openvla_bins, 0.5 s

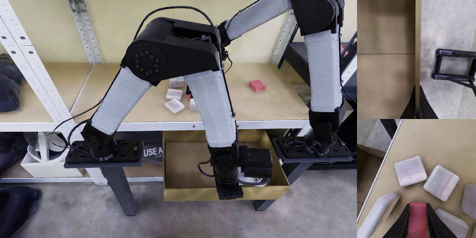R 48 -94 727, -47 75 46, -40 -65 65, 32. L 154 227 586, 21 68 70, 4 71 -70, 5. Camera 961, 2 -70 -72

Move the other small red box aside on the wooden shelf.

111 116 113 106 97 168 72 128 128 128 128 128 128 0
